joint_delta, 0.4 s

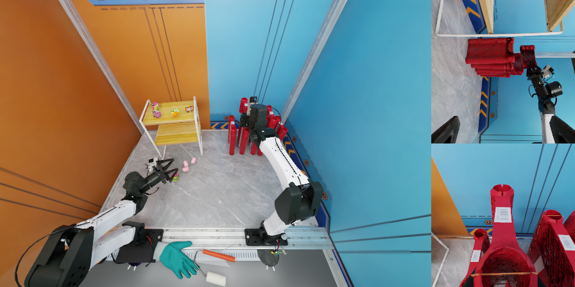R joints 11 96 93 -15 9 3, 518 -233 351, 95 2 -30, 2 -100 1, 36. L joints -7 65 13 51 40 -90, 293 158 198, 68 -74 -1, 2 0 100, 92. Camera -54 -62 794, 64 0 -77, 0 -100 0

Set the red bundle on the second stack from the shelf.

R470463394589462492464 L500498500498500500501
